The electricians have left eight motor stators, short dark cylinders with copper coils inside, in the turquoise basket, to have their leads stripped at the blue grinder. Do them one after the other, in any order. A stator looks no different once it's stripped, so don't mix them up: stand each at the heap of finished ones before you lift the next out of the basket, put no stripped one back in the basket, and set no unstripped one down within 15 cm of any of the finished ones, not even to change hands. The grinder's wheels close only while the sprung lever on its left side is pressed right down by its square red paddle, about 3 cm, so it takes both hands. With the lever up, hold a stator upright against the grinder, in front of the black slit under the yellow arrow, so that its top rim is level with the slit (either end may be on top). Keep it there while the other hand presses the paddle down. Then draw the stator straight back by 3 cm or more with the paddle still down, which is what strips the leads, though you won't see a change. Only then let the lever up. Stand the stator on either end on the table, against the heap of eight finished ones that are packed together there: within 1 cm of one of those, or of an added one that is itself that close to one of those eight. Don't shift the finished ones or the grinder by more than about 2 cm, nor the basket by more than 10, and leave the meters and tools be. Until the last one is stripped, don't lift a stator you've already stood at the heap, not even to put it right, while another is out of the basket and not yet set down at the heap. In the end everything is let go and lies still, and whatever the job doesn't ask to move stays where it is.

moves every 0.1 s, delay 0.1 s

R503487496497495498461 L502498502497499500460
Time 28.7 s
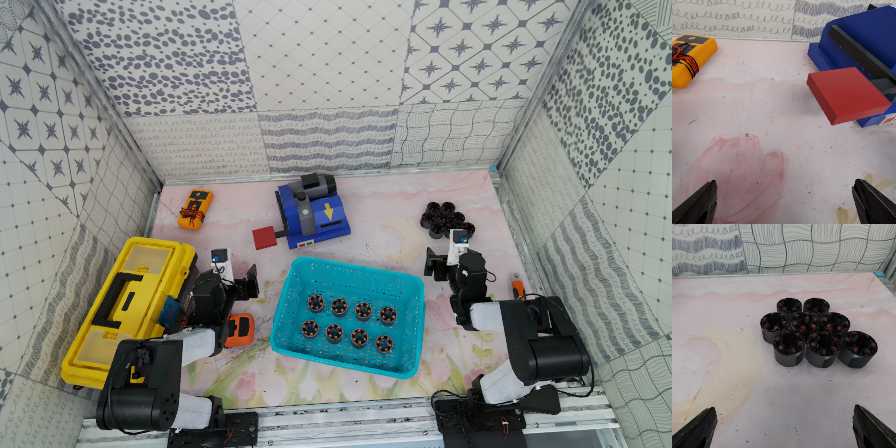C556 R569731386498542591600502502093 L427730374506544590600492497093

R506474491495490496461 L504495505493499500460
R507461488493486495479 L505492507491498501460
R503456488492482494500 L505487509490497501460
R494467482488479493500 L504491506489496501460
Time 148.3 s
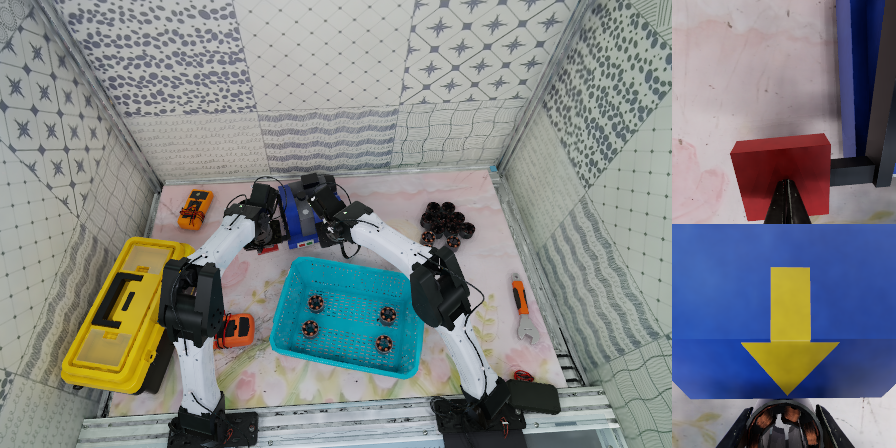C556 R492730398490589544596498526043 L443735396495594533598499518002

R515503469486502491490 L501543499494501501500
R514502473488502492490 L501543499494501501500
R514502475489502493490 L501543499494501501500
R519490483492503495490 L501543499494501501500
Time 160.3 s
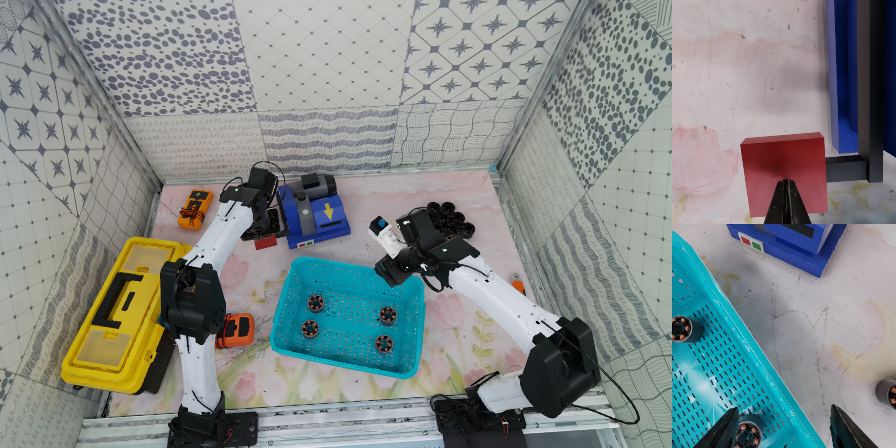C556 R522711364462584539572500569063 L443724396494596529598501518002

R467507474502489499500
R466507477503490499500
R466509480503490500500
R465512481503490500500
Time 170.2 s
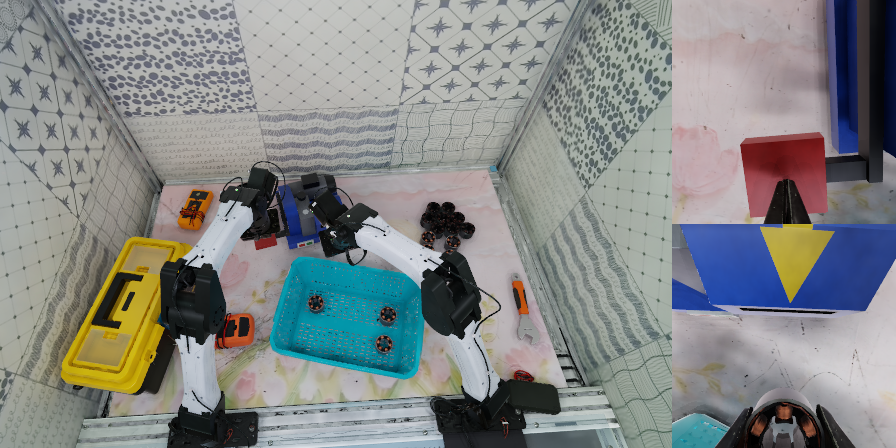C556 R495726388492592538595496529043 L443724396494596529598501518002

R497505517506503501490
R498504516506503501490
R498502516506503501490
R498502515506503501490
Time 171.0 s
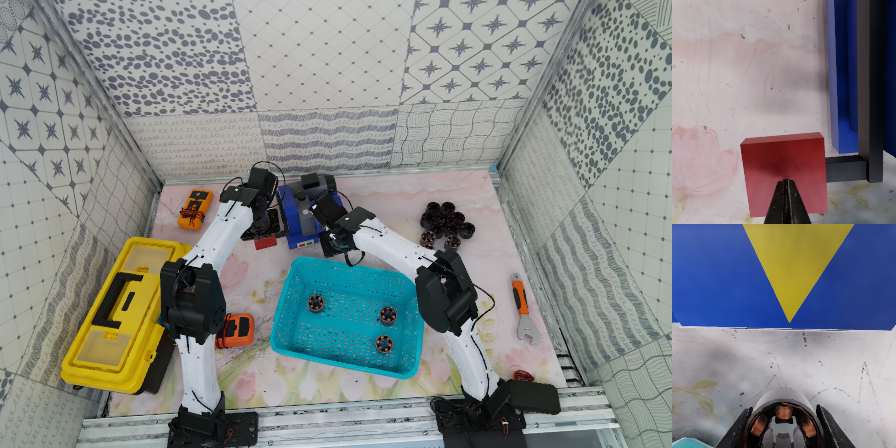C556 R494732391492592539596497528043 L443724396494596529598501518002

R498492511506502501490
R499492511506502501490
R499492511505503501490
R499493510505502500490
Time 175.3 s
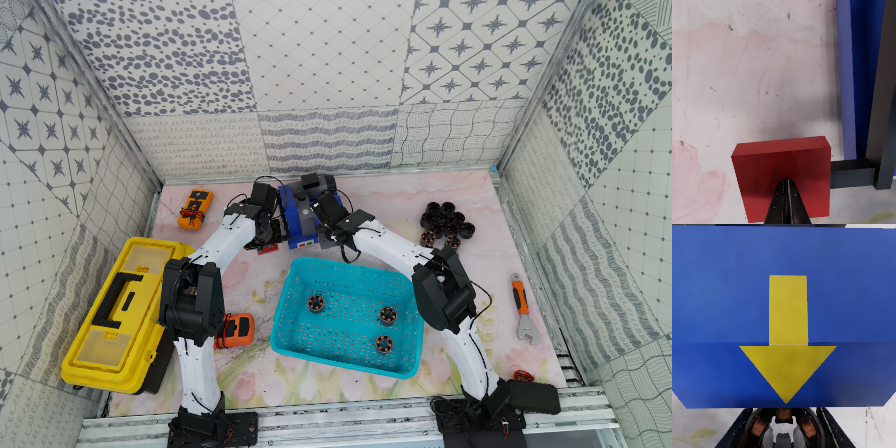C556 R491731400487584553597498526043 L443735397494594533598500518002

L501543497494500500500
L501543497494500500500
L501543497494501500500
L501543497494501500500
R502501494497500498490 L501543497494501500500
R503501488495500496490 L501543497494500500500
R506501481492500494490 L501543497494501500500
R507498477490501494490 L501543497494501500500
R505493475490501494490 L501543497494501500500
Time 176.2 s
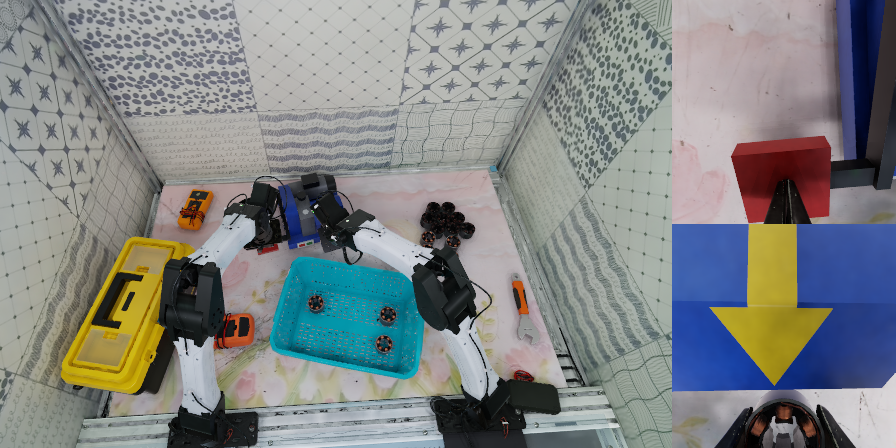C556 R494733397492587548596495526043 L443735397494594533598500518002

R502490474491500495490 L501543497494501500500
R500489476492500495490 L501543497494501500500
R500489477493500496490 L501543497494501500500
R503478487497506498490 L501543497494501500500
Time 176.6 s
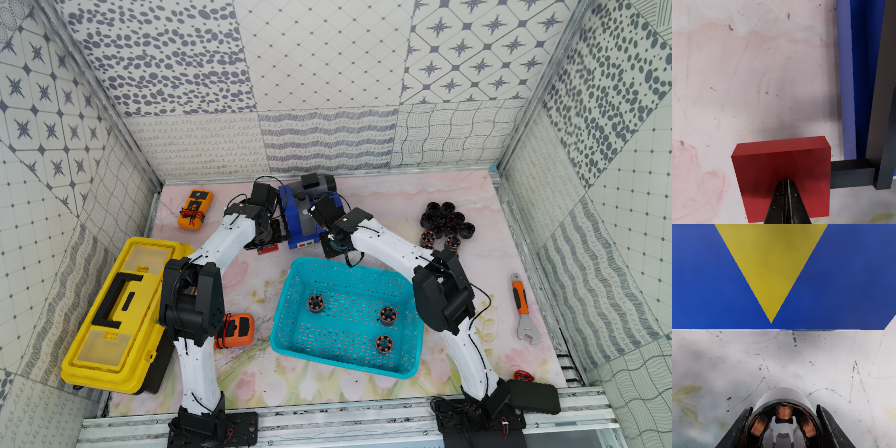C556 R496733391498592540596491526043 L443735397494594533598500518002

R506470495500512500490 L501543497494501500500
R513467503503517501490 L501543497494501500500
R520469507504520501490 L502543497494501500500
R529480508503521500490 L501529497494501500500
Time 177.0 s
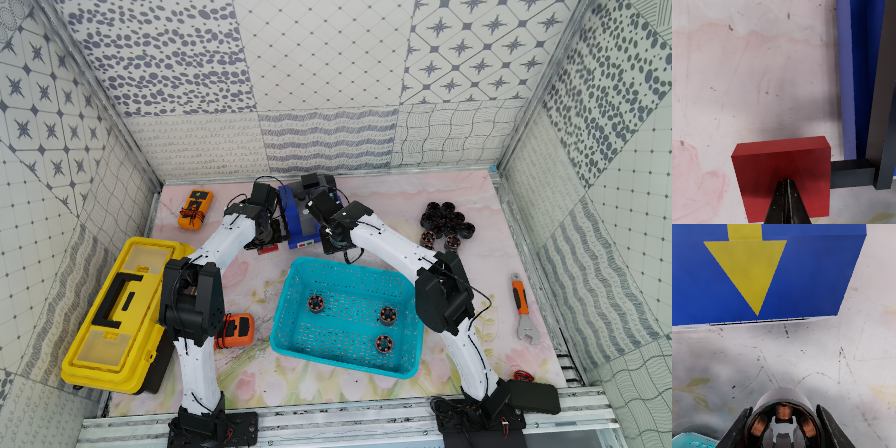C556 R497726390501592540598491517043 L443735397494594533598500518002

R533485509503521500490 L501514497494501500500
R537486512505522501490 L502499497494501500500
R536485513506522501490 L501486497495501500500
R534486511506521501490 L501476498496500500500
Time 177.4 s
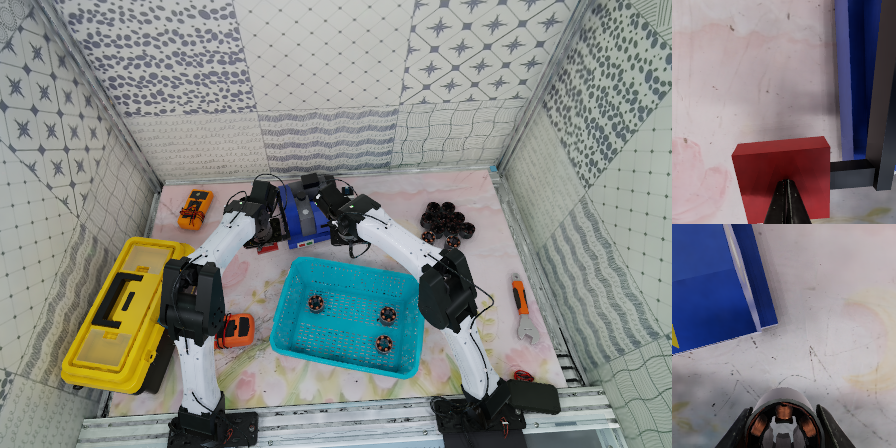C556 R506725394510591541599490497043 L443732397494594532598500518002

R533484511507521501490 L500473496495500500500
R534486510507521501490 L499485492494500500500
R534487510507521501490 L498498490493500500500
R534489510507521501490 L498510489493500501500
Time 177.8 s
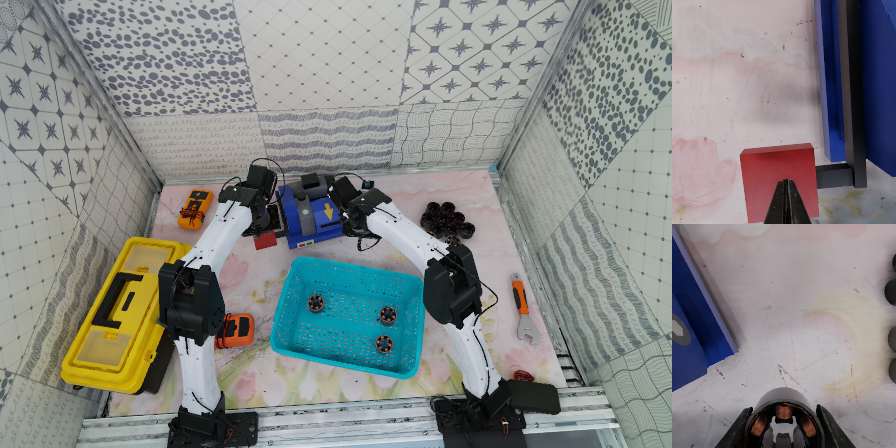C556 R516725399518589542597491477043 L443721399495594534598499518002

R534489511508521502490 L498510491494500500500
R534492511507521501490 L499509494495500500500
R535493512507522501490 L499509495496500500500
R533493512508522501490 L500508497497500500500
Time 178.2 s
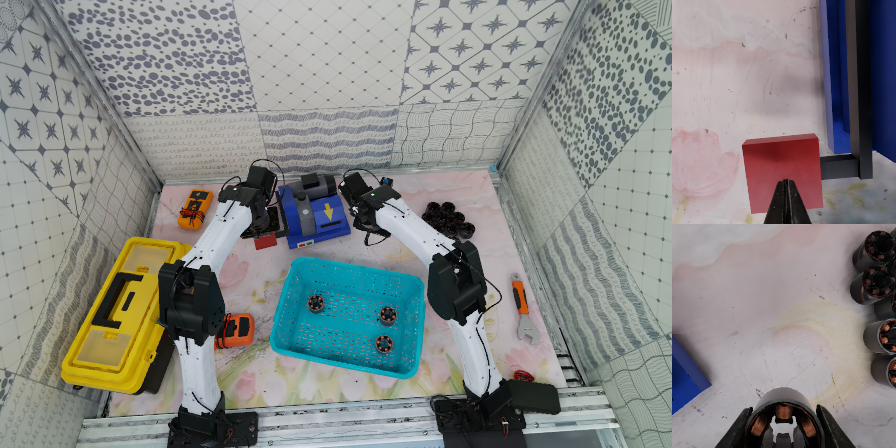C556 R526725403525587542590494458043 L443722397494595531598500517002

R533495513507521500490 L500505498
R532497513507521500490 L500502499
R532499514507521500490
R532502513507521500490
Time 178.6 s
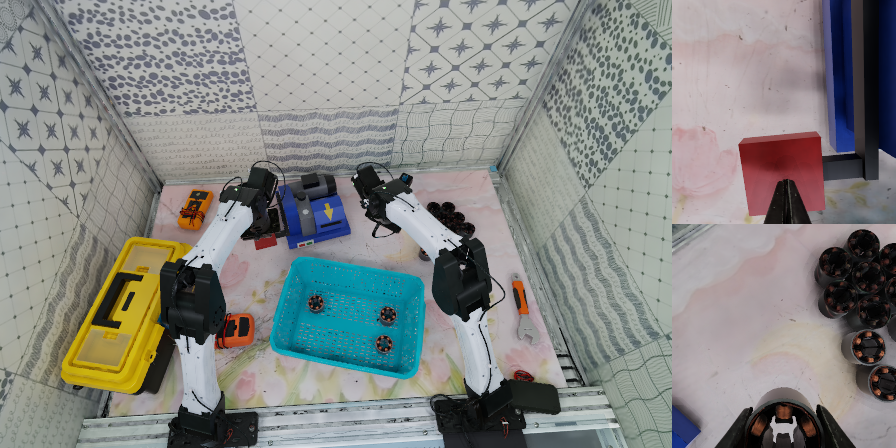C556 R535724407532585542580500440043 L443723396495596529599500517002

R532503512507521499490
R530507511505519499490
R528511512503517499490
R522519508499511498490
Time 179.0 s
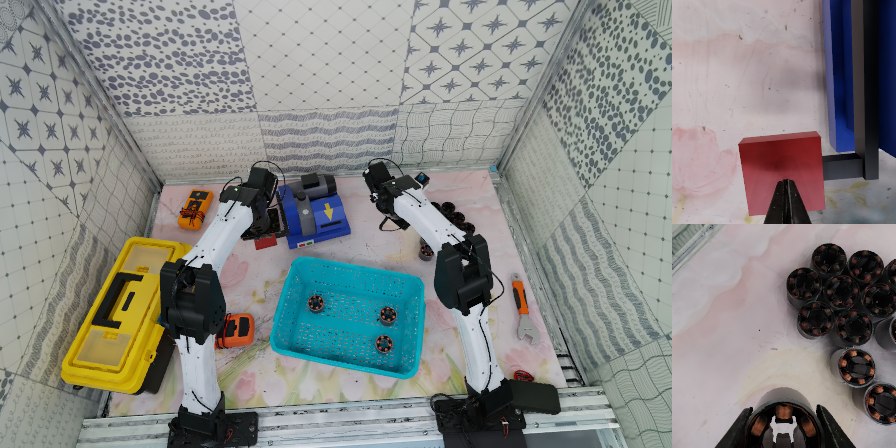C556 R544727412538584539567504426043 L443723396495596529599500517002

R515526504496507497490
R510529501495503497490
R506528501495502497490
R504524503497501498490
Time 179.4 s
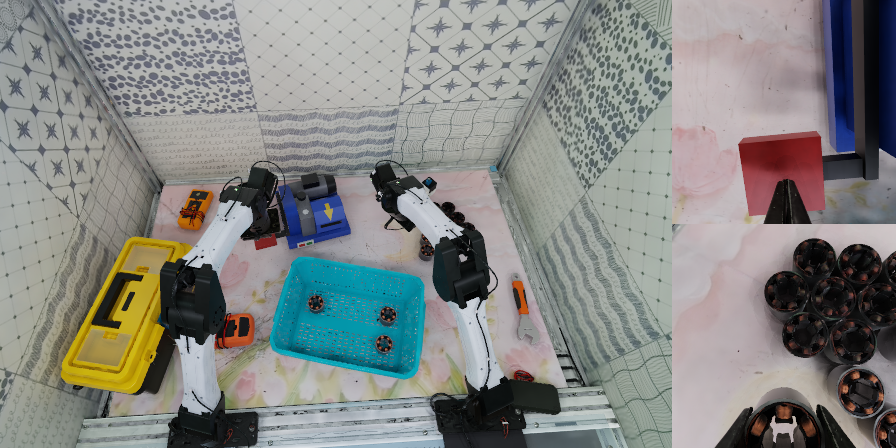C556 R550735414542584533561501421043 L443723396495596529599500517002

R505521503
R505514503
R505512502
R507514501
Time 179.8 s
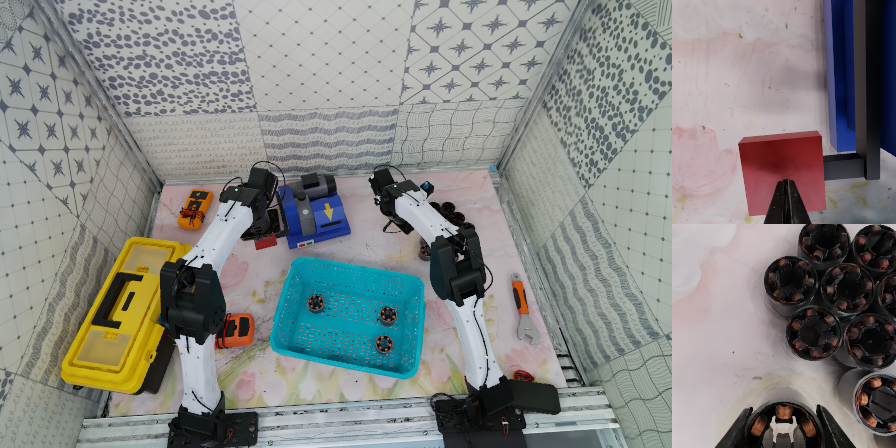C556 R550740415542584533561501421043 L443724396495596528598500517002

R506514500498500498490
R506514500497500498490
R506514500497499498490
R506512500497499498490
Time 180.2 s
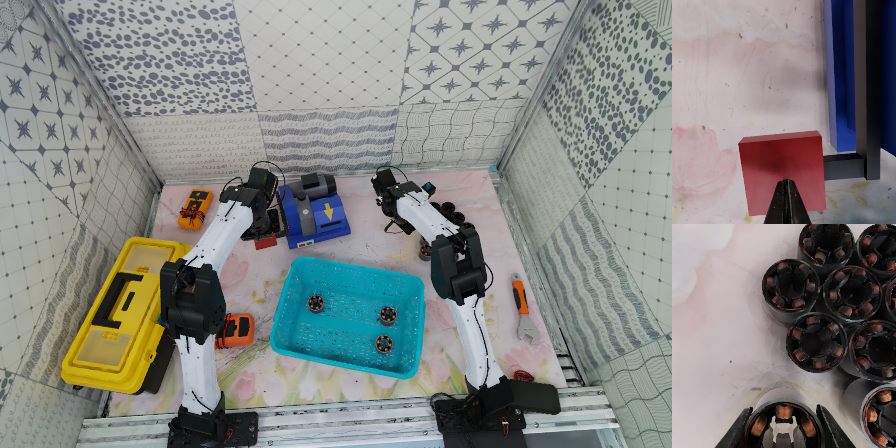C556 R551742416542584533560501420043 L443724396495596528598500517002

R506510501497499498490
R507510501497500498490
R506510500497500498490
R505507501
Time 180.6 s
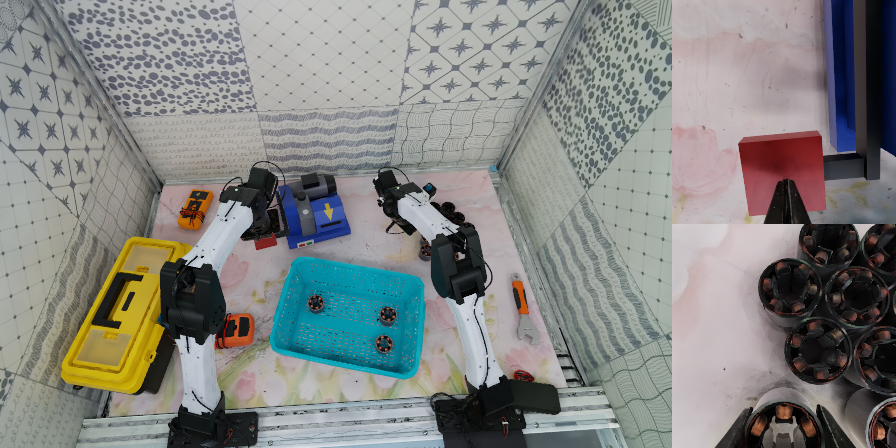C556 R553745417543584532560500420043 L443724396495596528598500517002

R503503502
R502501502
hold
hold
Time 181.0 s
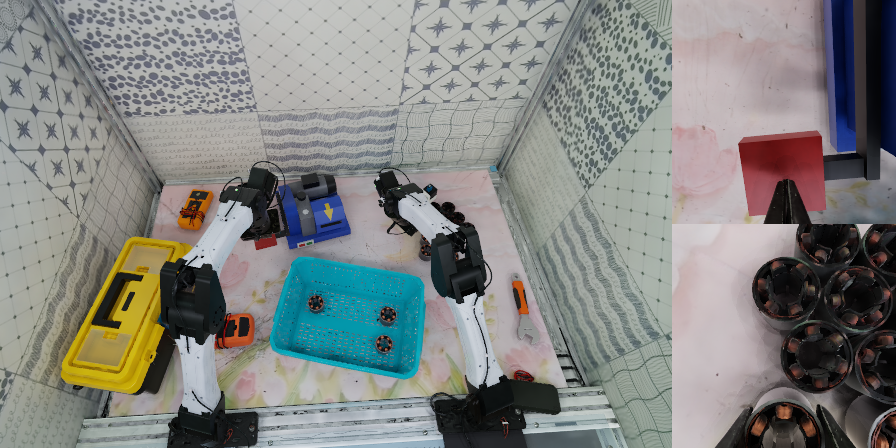C556 R554746417543584532560499420043 L443724396495596528598500517002

hold
hold
hold
R501500498
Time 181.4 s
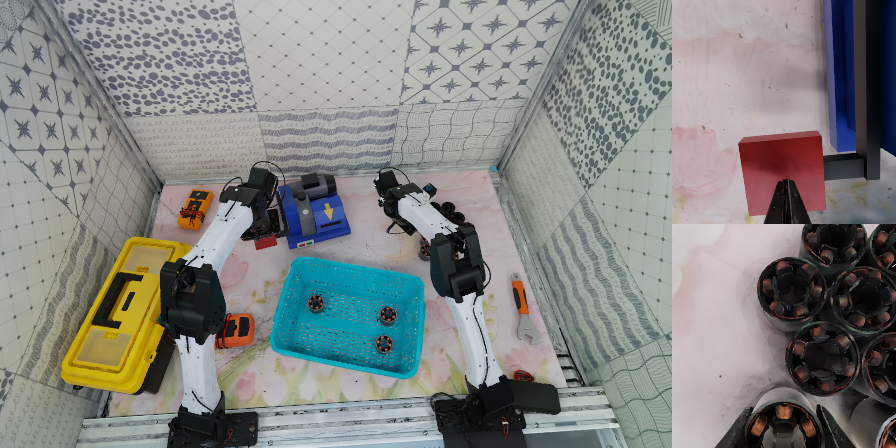C556 R554746418543584532561499421043 L443724396495596528598500517002

R501499498
R501499498
hold
hold
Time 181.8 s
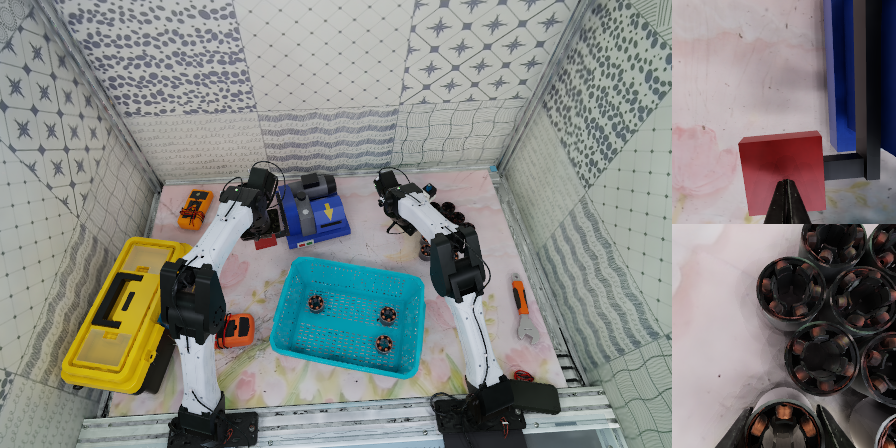C556 R554746418543584532561499421043 L443724396495596528598500517002

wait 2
R502500501
R504500501
R503501501
R502502501
R501502500
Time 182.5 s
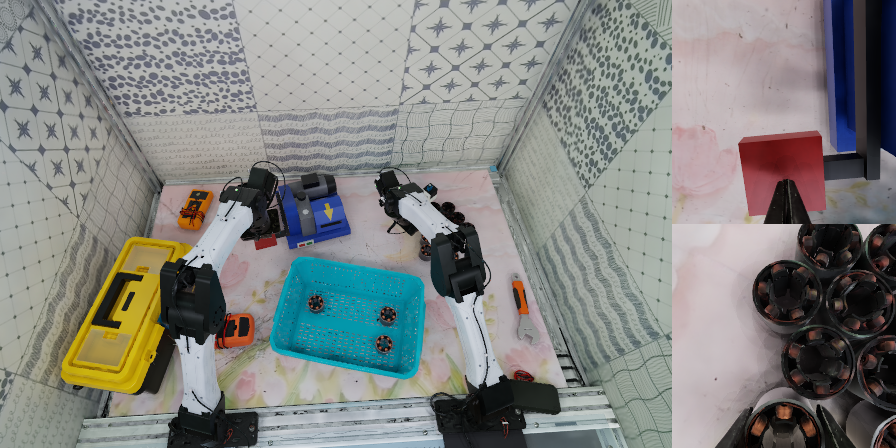C556 R555746418544584531560498420043 L443724396495596528598500517002

R500502500
R500502500
R500502500
R500502500
R500502500
R500502500
R500502500
R500502500
R500502499
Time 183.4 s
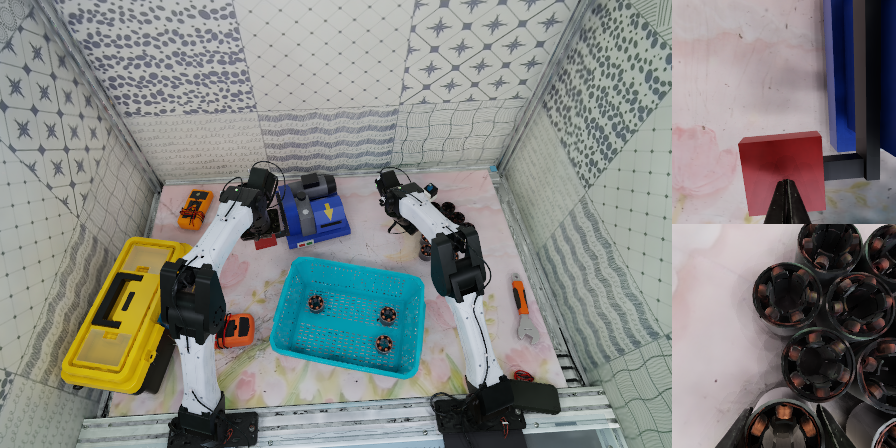C556 R555746418544584532561498420043 L443724396495596529598500517002

R500502499
R500502499
R501502499
hold
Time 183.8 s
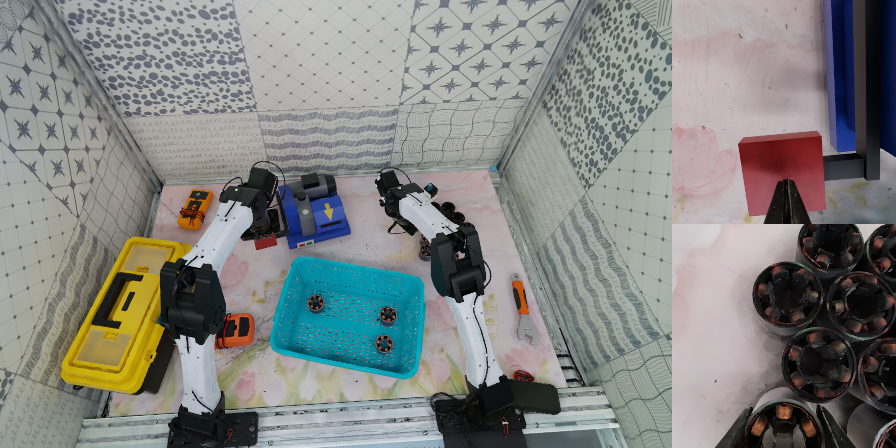C556 R555746418544584532561498420043 L443724396495596529598500517002

hold
hold
hold
R500500500500500500514
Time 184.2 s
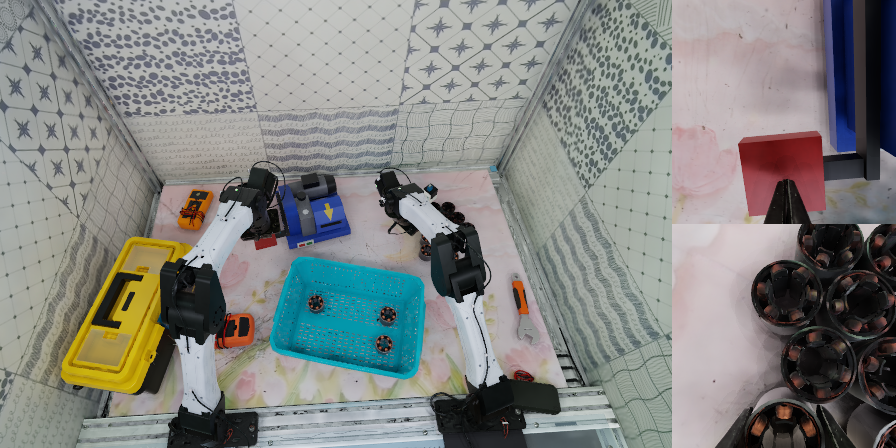C556 R555746418544584531561498420043 L443724396495596529598500517002

R500500500500500500514
R500500499500500500511
hold
hold
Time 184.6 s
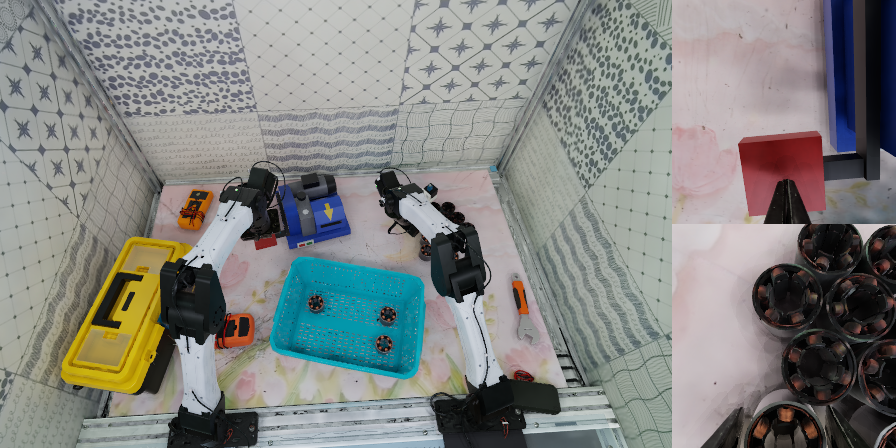C556 R555746418544584532560498420056 L443724396495596529598500517002

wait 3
R499490500501499501500
R499480500503499501500
R495466501505499502500
R492452502507498502500
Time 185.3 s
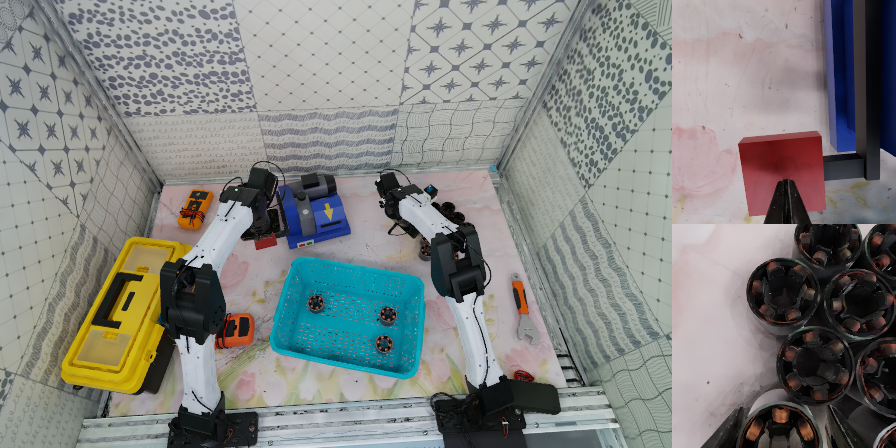C556 R555747417545584531561497421056 L443724396495596529598500517002

R483443503509496502500
R476441502509494502500
R467445497507491502500
R464449492505490501500
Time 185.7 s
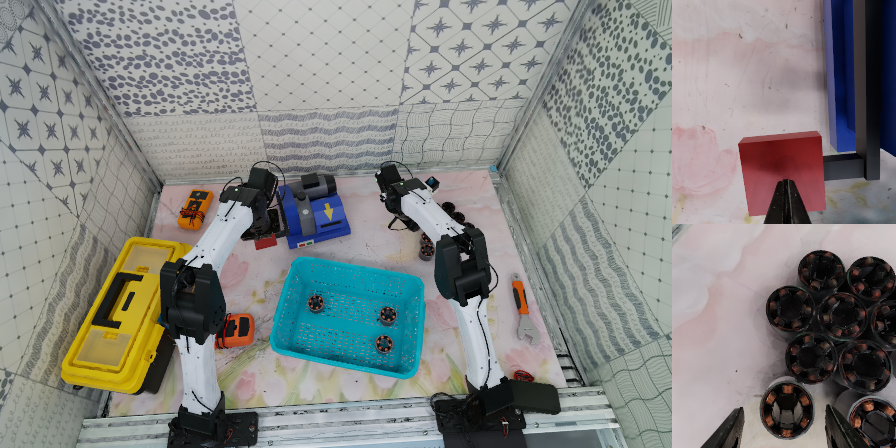C556 R552736417542583537563503422056 L443724396495596529598500517002

R467453483502490501500
R470455477500490500500
R475460469498490500500
R478466463495490500500
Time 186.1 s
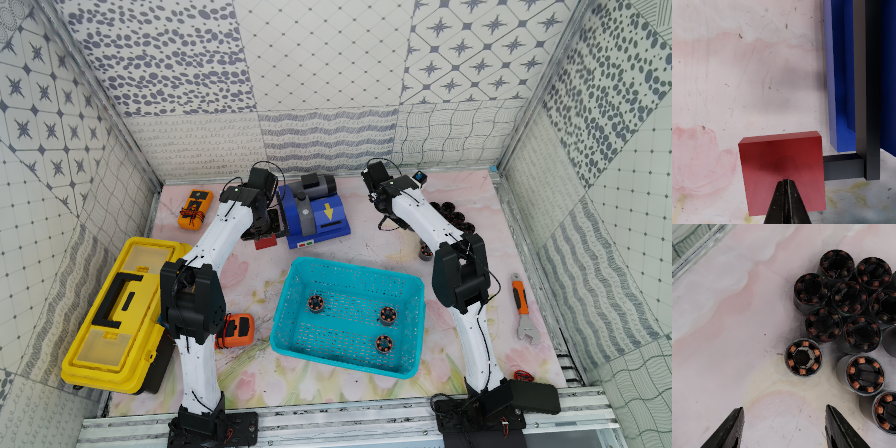C556 R542725413538582542571504429056 L443724396495596529598500517002

R482475457494490500500
R484481455494490500500
R484484452495490501500
R482483454498490502500
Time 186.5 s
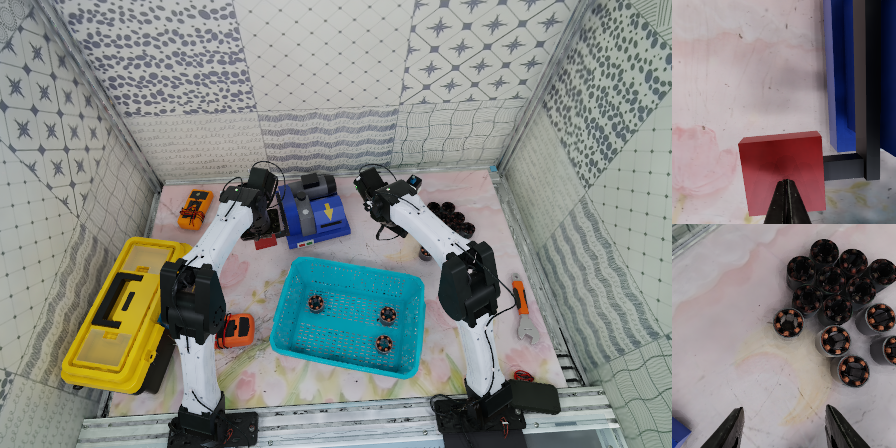C556 R538719400537584541577497436056 L443724396495596529598500517002

R481483456500490503500
R481483458501490504500
R481484459501490505500
R480484460501490505500
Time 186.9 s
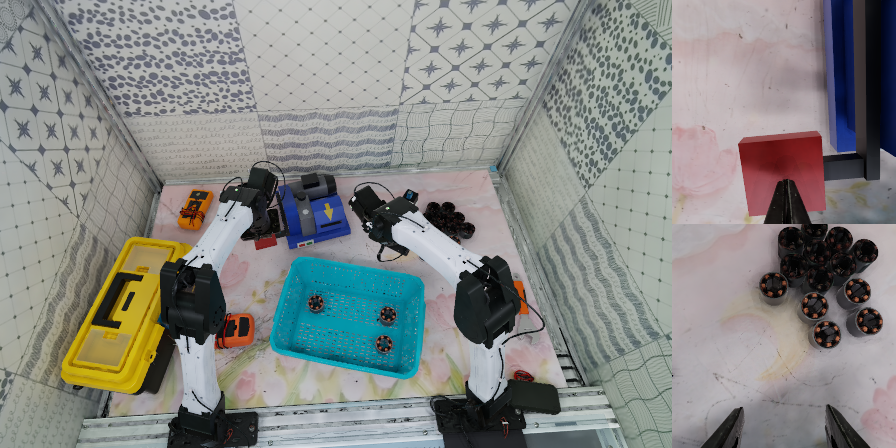C556 R535716384534584542583494445056 L443724396495596529598500517002

R480485459501490505500
R480486459501490504500
R482490458501491504500
R483493457501492504500
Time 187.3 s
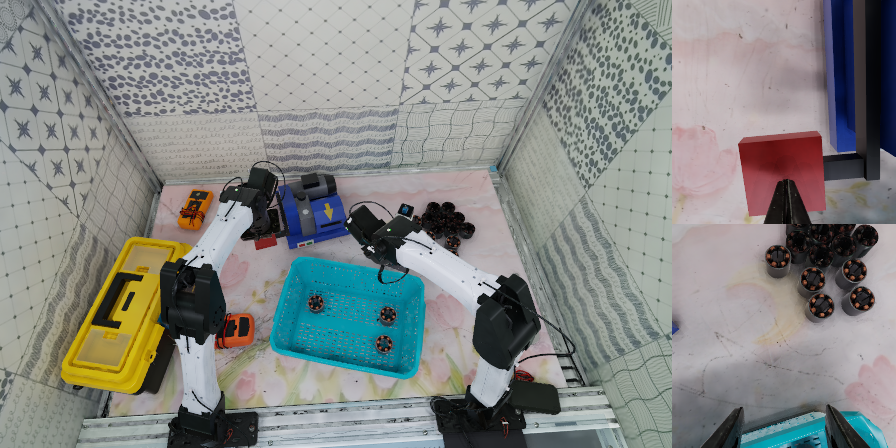C556 R531713371528585545589495454056 L443724396495596529598500517002

R486500457500492504500
R488506458500493504500
R490514461500493504500
R491520465501493505500
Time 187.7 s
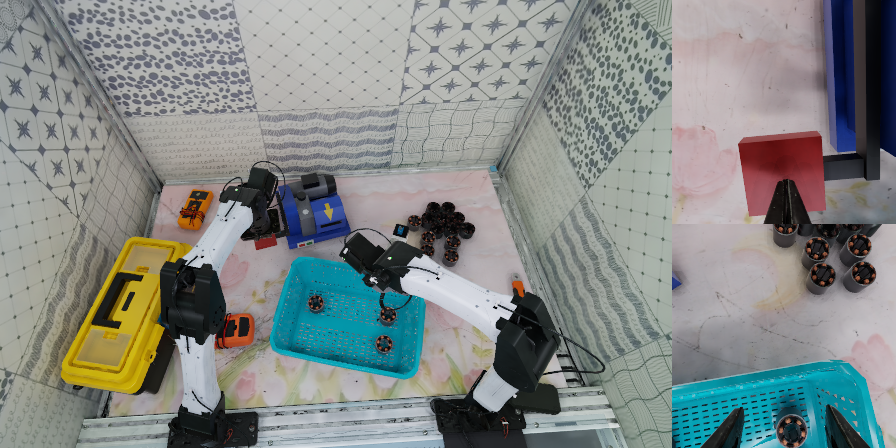C556 R528714357524585547593494464056 L443724396495596529598500517002

R492524473501494505500
R492522481502495506500
R490519488502496507500
R489510493502497507500
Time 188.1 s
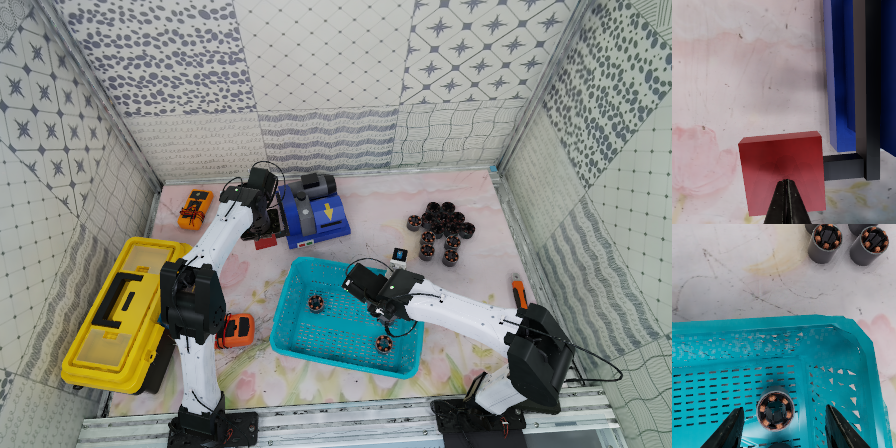C556 R529724347521586547595492471056 L443724396495596529598500517002

R489507495502498507500
R490506495502499506500
R492507493501499505500
R493507493501500505500
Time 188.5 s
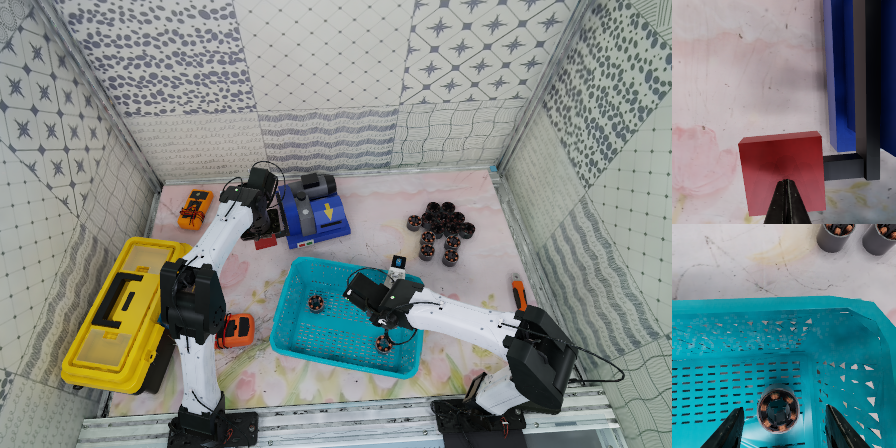C556 R528728346518585549596494473056 L443724396495596529598500517002

R494505495501500505500
R494505495501500505500
R494504495501500505500
R494504494501500505500
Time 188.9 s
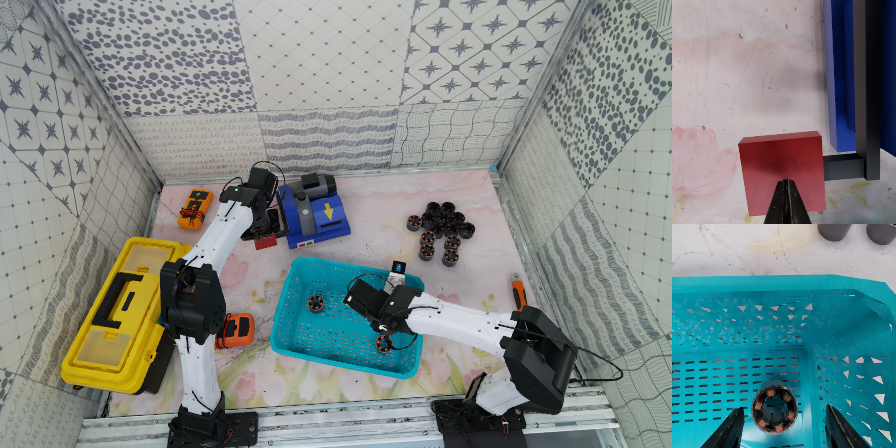C556 R529731344518585549596495474056 L443724396495596529598500517002

R494502496501501504500
R494499497501501504500
R494497498501501504500
R494497498500500504500
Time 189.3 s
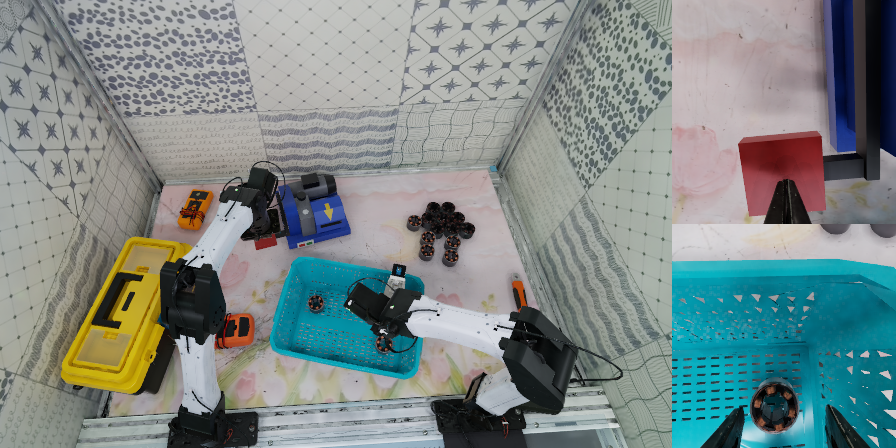C556 R528732343517585549596496474056 L443724396495596529598500517002

R495498498500500503500
R495497498500500503500
R495498498
R496498499
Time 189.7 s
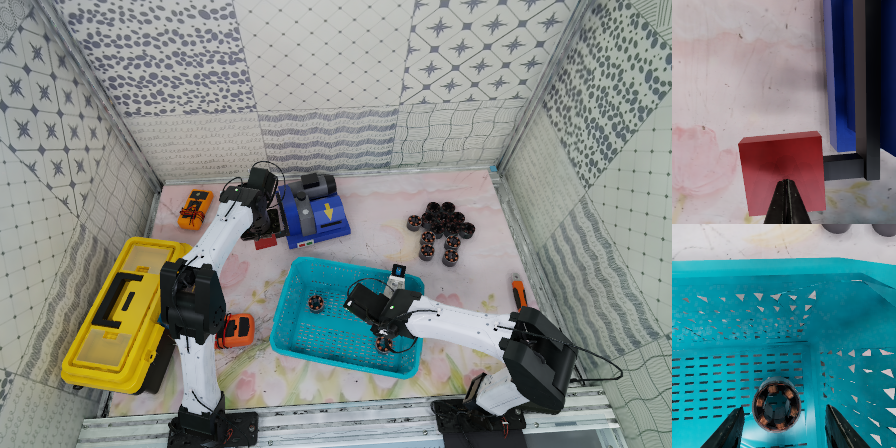C556 R528732343517585549596497473056 L443724396495596529598500517002

R497498500
R498499500
hold
hold
